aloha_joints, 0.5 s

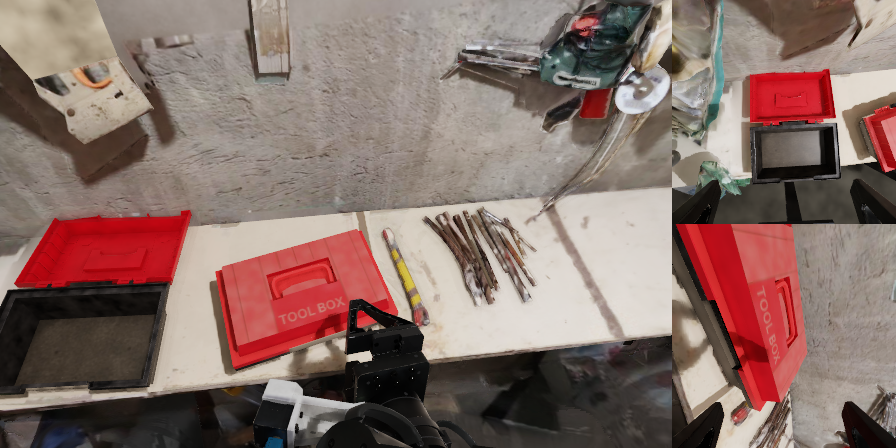R joints 75 76 36 -4 50 -45, 206 -40 136, 86 25 -44, 47 -4 88, 84. L joints 12 77 97 -83 7 11, 277 347 300, 47 -2 -88, -2 -100 2, 95. Camera 60 -13 555, 58 -1 -81, -2 -100 1
[0.209, 1.338, 1.692, -1.454, 0.125, 0.190, 1.00, 1.307, 1.319, 0.621, -0.062, 0.873, -0.780, 0.89]

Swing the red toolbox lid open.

[0.209, 1.338, 1.692, -1.454, 0.125, 0.190, 1.00, 1.349, 1.524, 0.582, 0.333, 0.888, -1.048, 0.89]
